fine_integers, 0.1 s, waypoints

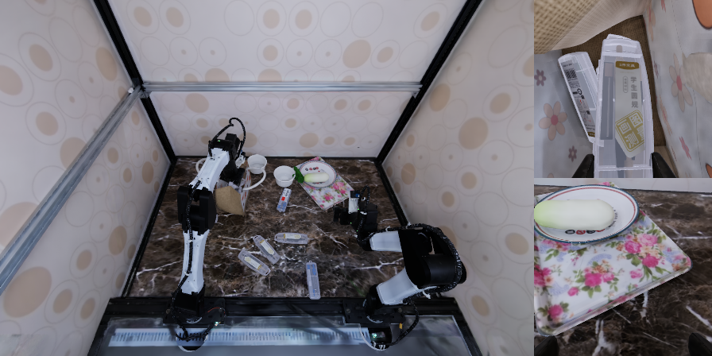R 386 -283 70, 87 5 -50, 6 -100 1, 95. L 477 204 127, 15 -6 -99, -36 -93 0, 38. Camera -132 73 892, 64 -1 -77, -1 -100 1
38572,-28331,7016,-26967,-883,-15655,9460,47724,20376,12745,30516,-5760,2522,3803

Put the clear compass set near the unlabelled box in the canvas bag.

38577,-28327,7031,-26964,-880,-15661,9460,47636,20315,12188,30532,-5676,2345,4874
